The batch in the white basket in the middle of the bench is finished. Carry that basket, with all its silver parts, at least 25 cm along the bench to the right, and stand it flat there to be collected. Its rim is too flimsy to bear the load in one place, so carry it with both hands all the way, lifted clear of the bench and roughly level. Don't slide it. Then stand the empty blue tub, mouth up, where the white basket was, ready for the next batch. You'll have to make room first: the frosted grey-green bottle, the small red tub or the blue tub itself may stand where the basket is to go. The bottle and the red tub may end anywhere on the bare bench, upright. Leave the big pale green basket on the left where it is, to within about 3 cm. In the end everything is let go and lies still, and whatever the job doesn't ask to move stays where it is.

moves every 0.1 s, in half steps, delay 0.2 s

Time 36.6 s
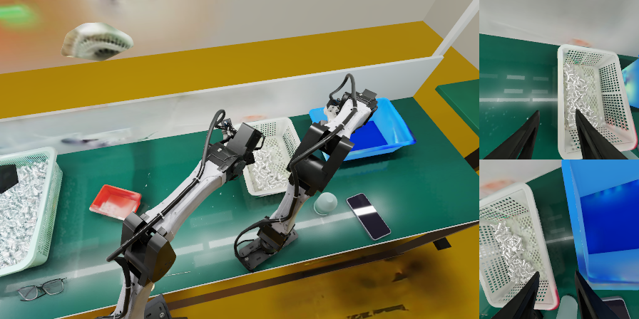C558 R577677383484591537597522490049 L493665362503576565595478522049

R617466471509596495500 L360438412495490497500
R624462472509598495500 L365440407495492496500
R632460474510598494500 L366442408495492496500
R635460475511600492500 L367446406495492496500
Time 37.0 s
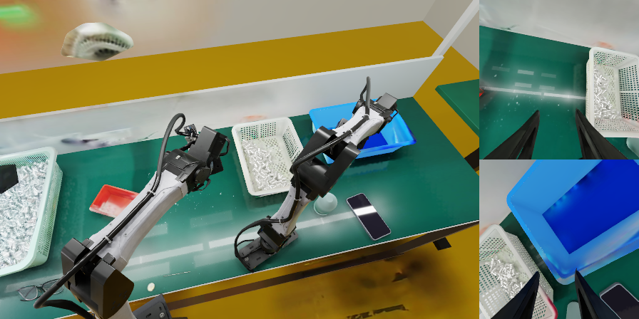C558 R594675382503589546583524450049 L468658349495579561593482531049

R640462475511602492500 L371450408497494496500
R633488472508600497500 L372454406495494497500
R627506469505596498500 L373454407494496499500
R602524471502578496500 L375456408494496499500
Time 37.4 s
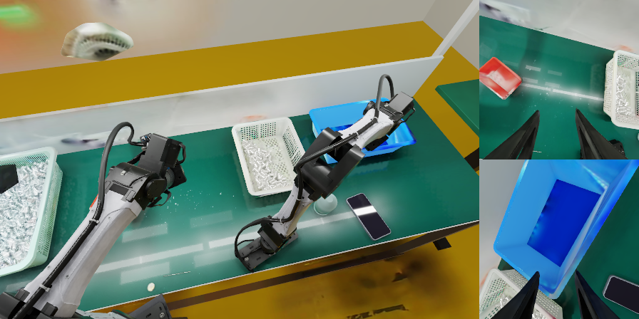C558 R613673381526585545549528418049 L440650332488582556590486540049

R580534476500562496500 L380460408496498498500
R557518478498542495500 L381450411500500500500
R539508474495528496500 L384440412502502501500
R530498474494518495500 L386442413501504503500
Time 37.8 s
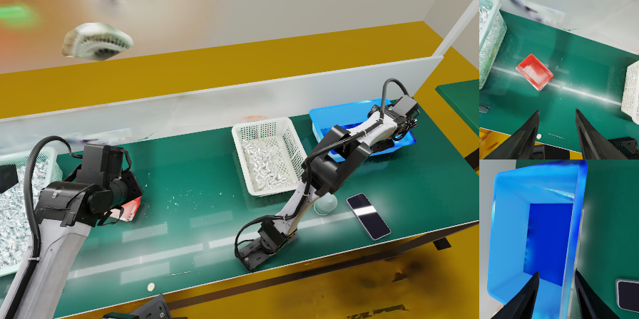C558 R622678381535585539528530409049 L419645319482584551587489548049

R527492475494514493500 L388440418503506504500
R526492477494512493500 L392448425498508504500
R525492479494510493500 L396458431496510503500
R526492477494510493500 L422470450497512501500
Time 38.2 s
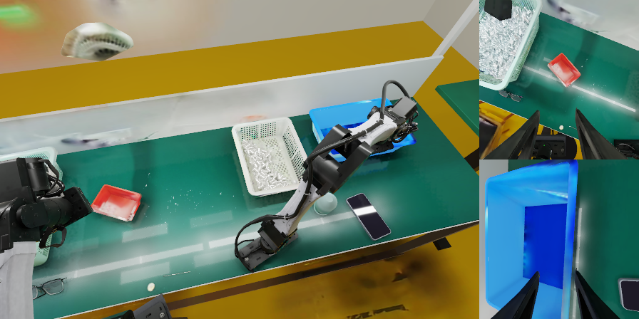C558 R622679380536586537524530408049 L395639303476587544582494556049

R526492477494510493500 L444484465498514499500
R525490479494510493500 L470490479501516498500
R525490479494510493500 L483490485504512497500
R525490479495510491500 L498488495505510498500
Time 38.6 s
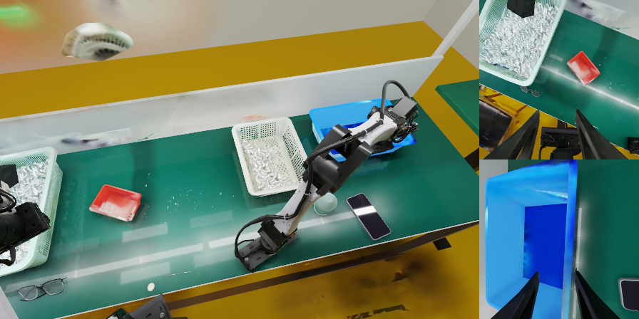C558 R622679380536586537524530408049 L381638294476589538582498557049

R525492479494510493500 L504486502508508497500
R526492477494510493500 L507484503510506498500
R526492477494510493500 L507484503510504498500
R525492479494510493500 L507486503510502498500
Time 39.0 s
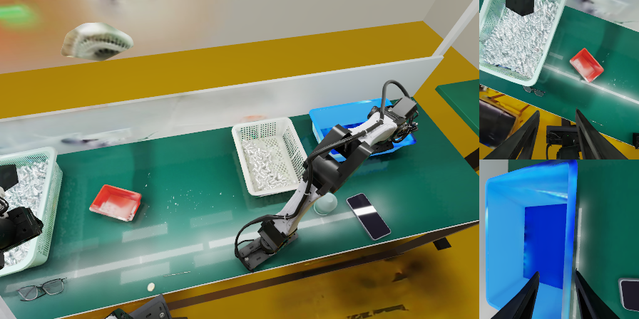C558 R622679380536585538524530408049 L380638293478590537584498554049

R526492477494510493500 L507486503508502497500
R526492477494510493500 L507486503508502497500
R525492479494510493500 L507486503509502500500
R525492479494510493500 L507484503509500500500
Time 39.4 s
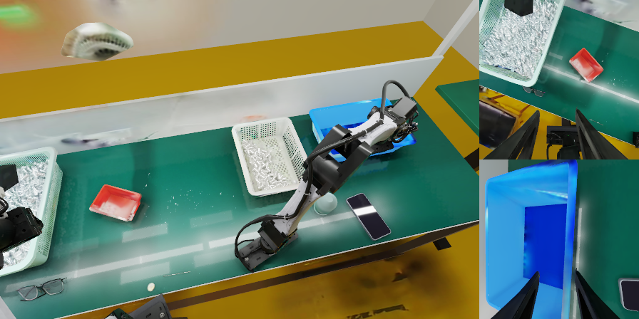C558 R622679380536585538524530408049 L380638293478590537585498553049

R526492477494510493500 L507484503509500500500
R526492477494510493500 L507484503509500500500
R525492479494510493500 L507484503509500500500
R525492479494510493500 L507484503509500500500
R540488470495510491500 L507484503509500500500
R555486464496510489500 L507486503509500500500
R547520465494510493500 L506488501507500499500
R532548473491508496500 L504488500507500499500
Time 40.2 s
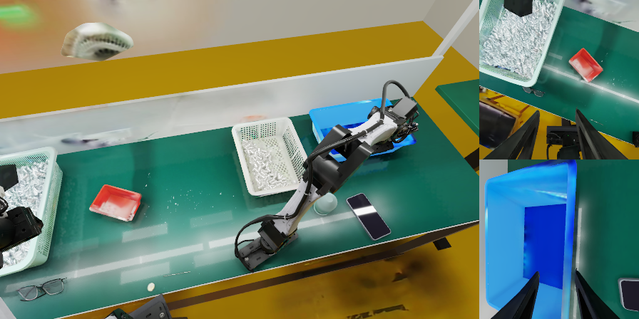C558 R623680379536586537523530407049 L380638293479590538585497553049

R518562484490504498500 L505490498
R513568486488504501500 L504492497
R516560490490504498500 L504492497
R519552493493504497500 L502492496
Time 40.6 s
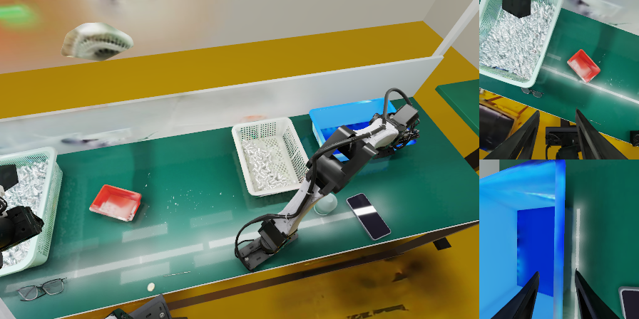C558 R626688378536586536521530407049 L380637294480590540585496553049

R517546492493506497500 L502492496
R516546494491506496500 L502492496
R512530493491506496460 L502492496
R510516489491504496460 L502492496
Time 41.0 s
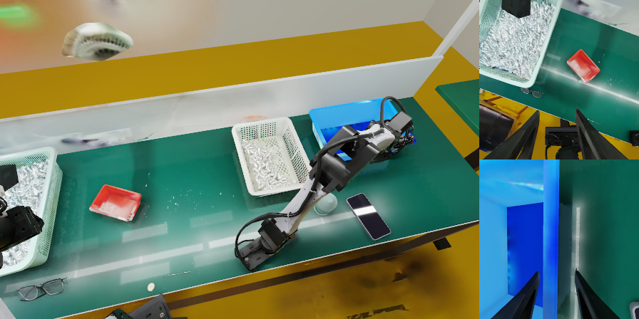C558 R628695380537586536521530407049 L380637294480590540585496553049

R510506487491506496472 L502492496
R514508480491508496490 L504492497
R516508476489506495500 L503494499
R516508476489506495500
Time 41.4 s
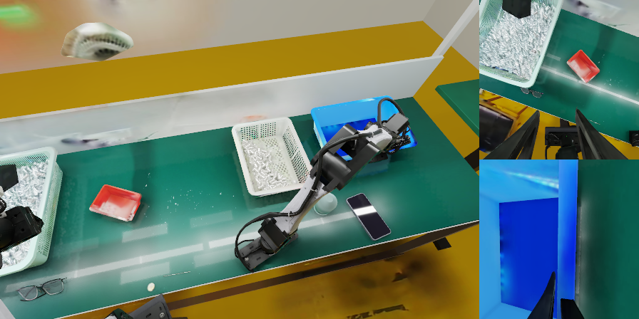C558 R627696381536586537521531407004 L381636293480589541585495553049

R516508476489506495500
R524468482494506490497
R534428489499506484497
R533396491500506482497
R534368494502506481497
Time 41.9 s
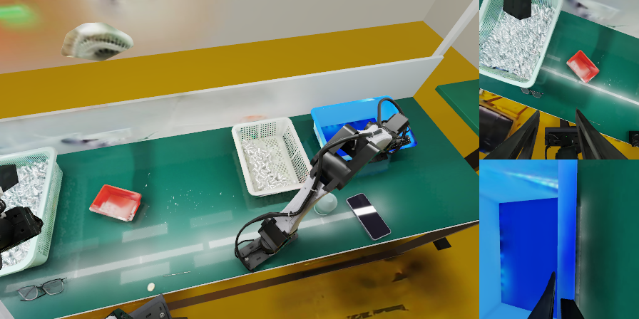C558 R627696381536586536521530407004 L381636293479589541585495553049

R537350497506506478497
R538340500509506476497
R534340498509506476497
R529342496508506477497
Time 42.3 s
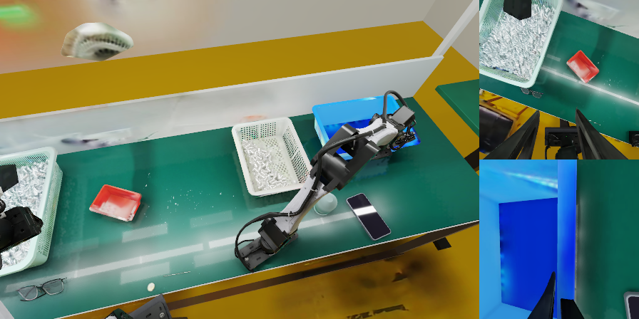C558 R627688380534588532520527406004 L381636293479589541585495553049

R529354496508504477497
R528370498508504477497
R525408494506504483497
R519442491501504487497
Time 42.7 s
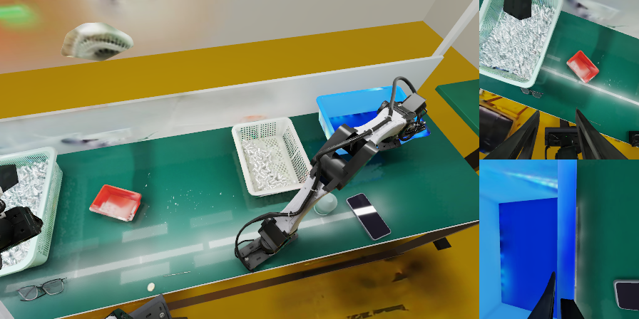C558 R628676381535588533520527406004 L381636293479589541585495553049

R520454490501504487497
R519454491501504487497
R521454492501504487497
R521454492502504486497
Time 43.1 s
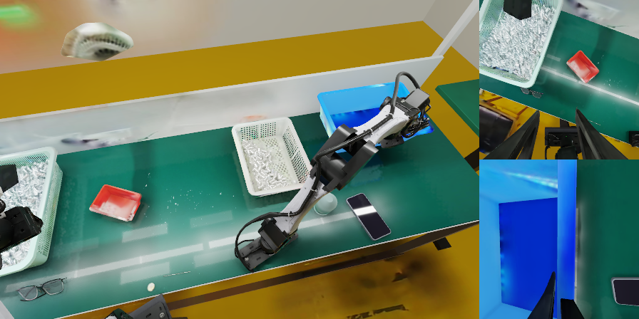C558 R628675381535588533520527406004 L381636293479589541585495553049

R523454493502504486497
R523454493502504486497
R523454493502504486497
R523452493502504486497
R523454493502504486497
R520458494503504488497
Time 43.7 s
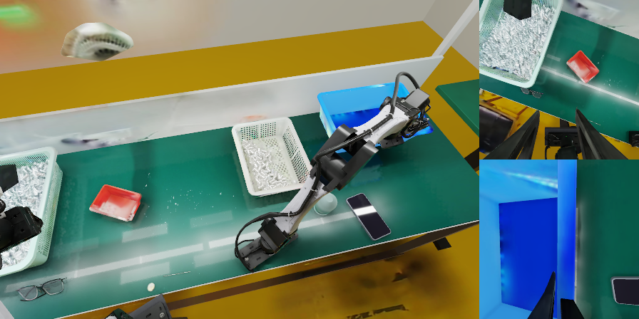C558 R628674381535588533520527406004 L381636293479589541585495553049

R519460493503504488497
R517460492503504488497
R517460492502504490497
R517460492502504490497
R518460495503504488497
R516462494502504490497
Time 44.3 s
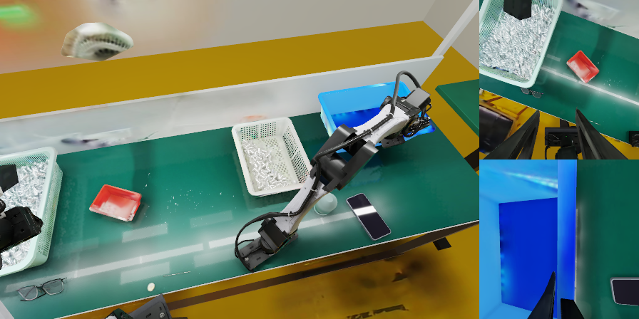C558 R629674380536587533520527406004 L381636293479589541585495553049

R517464492502504490497
R517464492502504490497
R517464492502504490497
R516464494502504490497
R516464494502504490497
R512468494502502490497
R512470494503502493497
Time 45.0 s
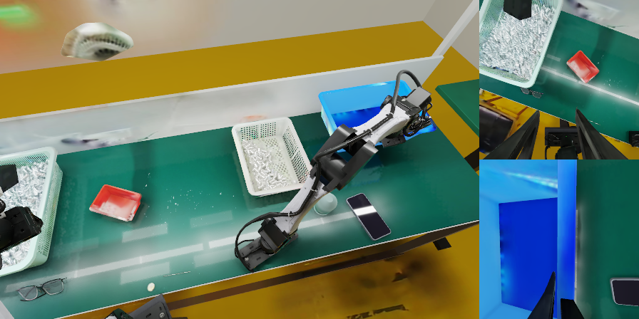C558 R629673381537587533521527406004 L381636293479589541585495553050

R510470494503502493497
R509470495503502493497
R509472495502502492497
R509470495502502492497
R509470495502502492497
R509470495502502492497
R509470495503502493497
R512470494503502493497
R509470495503502493497
R500442504504502491497
R490416513505502489497
R470408497505496489497
R450416483504488491497
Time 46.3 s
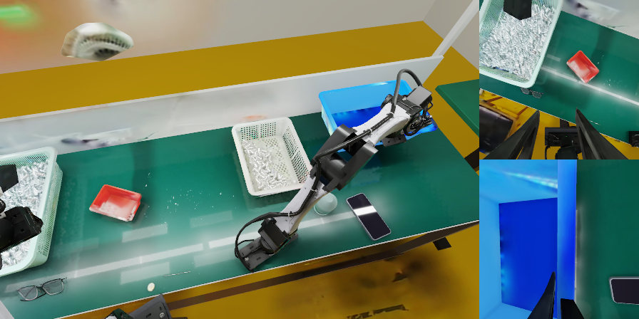C558 R629670380537587532520526406004 L381636293479589541585495553050

R422436463503478495497
R405450453505468494497
R396464458505460494497
R398472463507458494497
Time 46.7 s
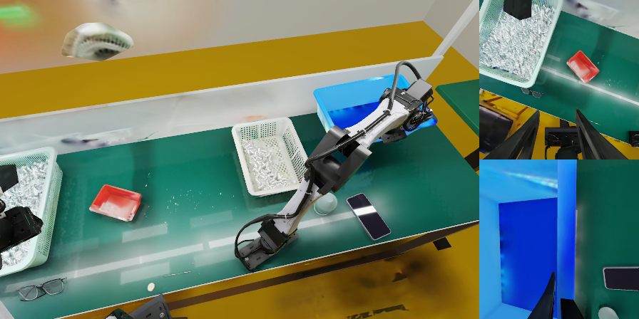C558 R619663376536587534528525407004 L381636293479589541585495553050

R397476465506456496497
R395480468506456496497
R394480472506454496497
R390482475506454496497
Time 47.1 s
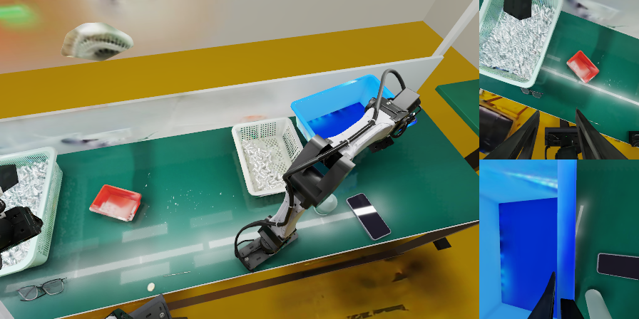C558 R603662369528587541546526415004 L381636293479589541585495553050

R385486481506454496497
R378490482504454500497
R377492484506454501497
R377494484506454501497
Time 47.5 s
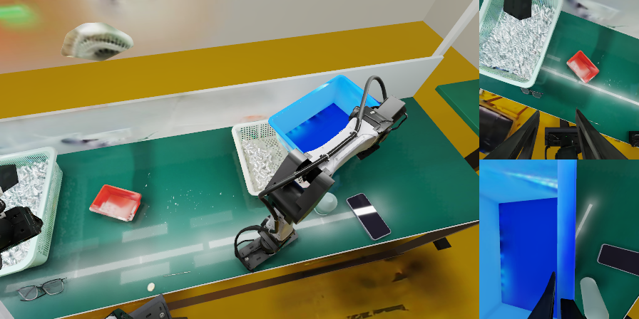C558 R584660364519586548565526428004 L381636293479589541585495553050

R375496488505454503497
R375498489504454502497
R373500493504456502497
R373500493503458504497
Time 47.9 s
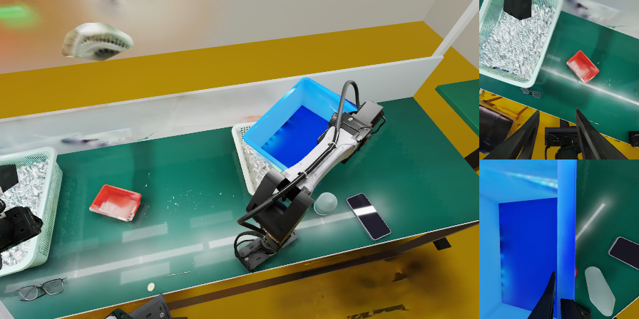C558 R568660362509585551578526443004 L381636293479589541585495553050

R371502497505458504497
R370502499502460505497
R368504499501460507497
R369506500499464506497
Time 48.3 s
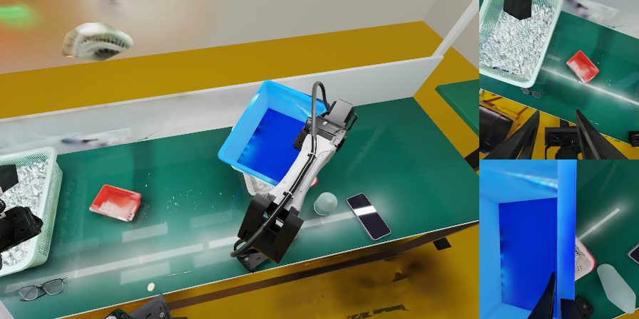C558 R545659363495585553591525468004 L381636293479589541585495553050

R373510507497468505497
R375510512496472505497
R377502522498474504497
R379494531500476504497
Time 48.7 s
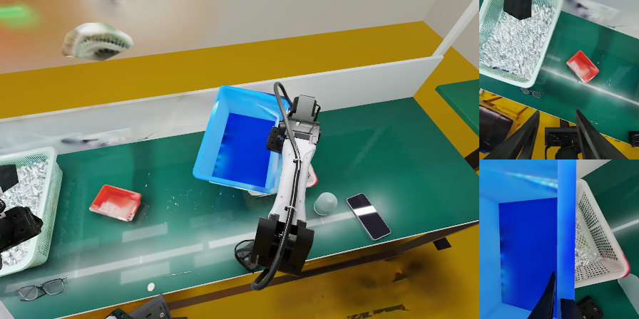C558 R524659365483585550596526489004 L381636293479589541585495553050

R378494533498478504497
R375488536501478503497
R371484534503476504497
R369486533503476504497
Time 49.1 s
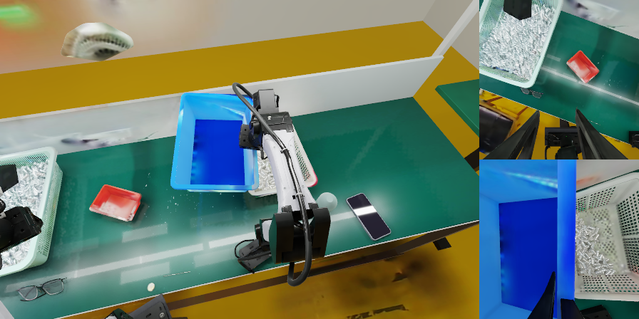C558 R502660369472586544596527509004 L381636293479589541585495553050

R399528523501482503497
R428568512498488499497
R470598499495498497497
R494618488489502495497
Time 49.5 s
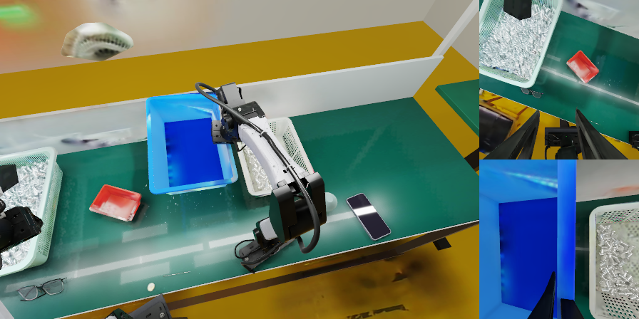C558 R481665374464584541593528525004 L381636293479589541585495553050

R506614487493504497497
R505606489495504497497
R506588487495504497497
R506576487495504497497
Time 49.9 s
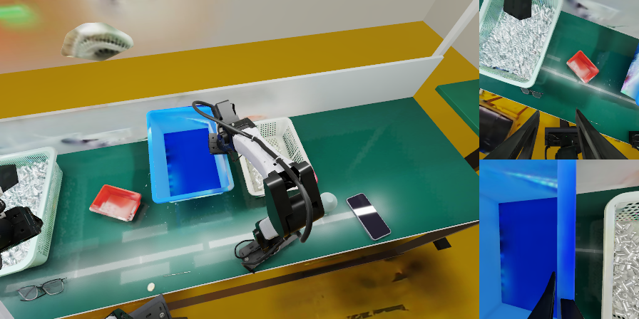C558 R481681374465585540593527525004 L381636293479589541585495553050

R502556492
R500544496
R499540497497502501497
R498538499499502502497
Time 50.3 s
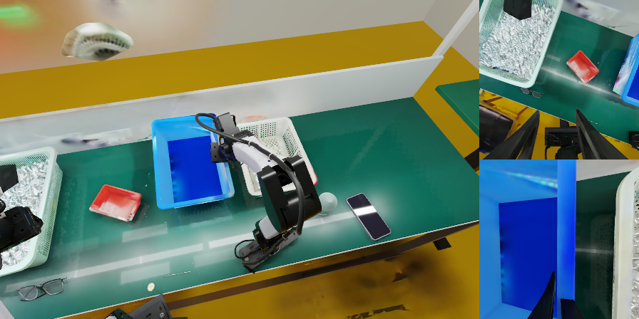C558 R481691374466585540593527524004 L381636293479589541585495553050

R500530496
R502522492
R502514492
R501510494
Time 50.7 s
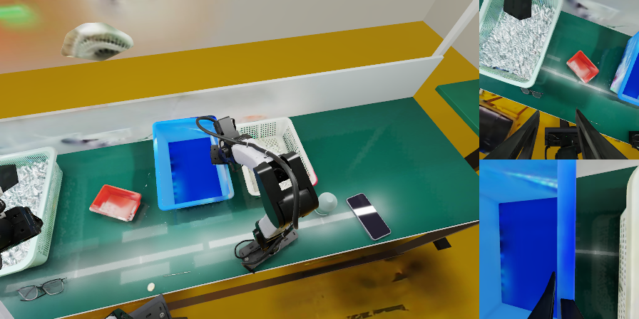C558 R481693374465585540593527524004 L381636293479589541585495553050

R501512494
R501512494
R501512494
R502510492
R501510494
R501510494
R501508494
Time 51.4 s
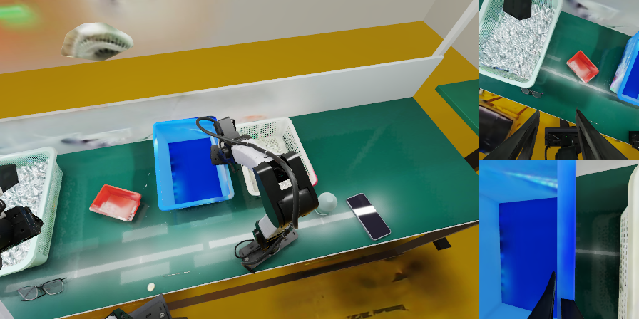C558 R481694374465585540593527524004 L381636293479589541585495553050

R501508494
R500508496
R500506496
R500506496
R500506496
R500506496
R500506496
R500506496
R500504496
R500504496
R500504496
R500504496
R500504496
R500504496
R500504496
R500504496
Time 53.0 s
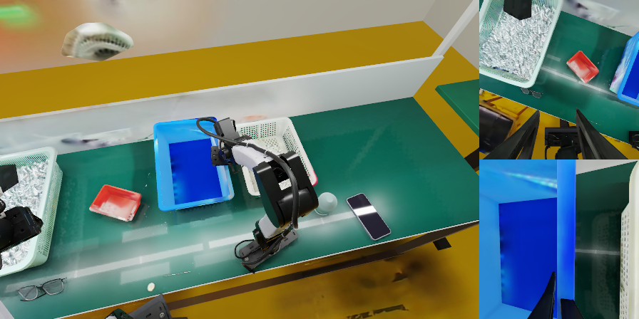C558 R481694374465585540593527523004 L381636293479589541585495553050

R500502496
R500502496
R499502497498500499540
R499502497498498499540
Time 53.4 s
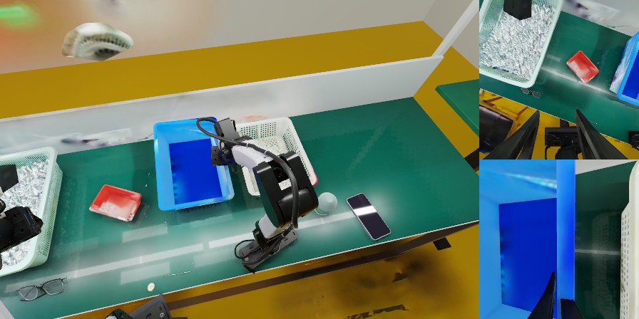C558 R481695374465585540593528522011 L381636293479589541585495553050

R501502498501498498531
R504502500502498496508
R504500502
R505498504
